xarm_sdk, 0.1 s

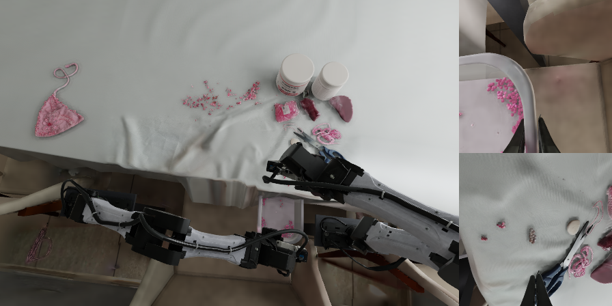R 181 -214 77, 35 -1 -94, 94 -4 35, 0. L -43 -185 -77, 14 -49 -86, -98 5 -19, 12. Camera 10 -13 850, 24 3 -97, 11 -99 0
right.set_servo_cartesian([181.3, -214.3, 77.1, 159.6, 0.1, 87.7])
right.set_gripper_position(0)
left.set_servo_cartesian([-42.8, -185.2, -77.4, -167.6, -28.0, -98.6])
left.set_gripper_position(111)

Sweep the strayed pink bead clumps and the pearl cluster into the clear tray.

right.set_servo_cartesian([181.4, -214.1, 75.3, 159.8, 0.4, 87.7])
left.set_servo_cartesian([-43.6, -188.2, -81.3, -168.0, -27.7, -98.9])
left.set_gripper_position(0)
